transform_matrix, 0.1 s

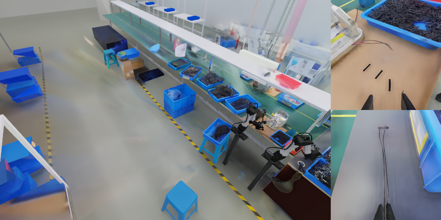R 382 -417 38, 82 -2 -58, -3 -100 1, 2. L 298 108 28, 54 -70 -48, -81 -58 -7, 31. Camera -1525 -410 1645, 40 62 -67, 84 -54 0
right matrix: 0.577 -0.026 0.817 0.382 -0.010 -1.000 -0.025 -0.417 0.817 0.006 -0.577 0.038; gripper: 0.002
left matrix: 0.227 -0.813 0.537 0.298 -0.423 -0.579 -0.697 0.108 0.877 -0.069 -0.476 0.028; gripper: 0.031

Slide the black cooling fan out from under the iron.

right matrix: 0.572 0.002 0.820 0.385 -0.014 -1.000 0.012 -0.416 0.820 -0.018 -0.572 0.032; gripper: 0.000
left matrix: 0.227 -0.812 0.537 0.298 -0.431 -0.578 -0.693 0.105 0.873 -0.075 -0.481 0.028; gripper: 0.030
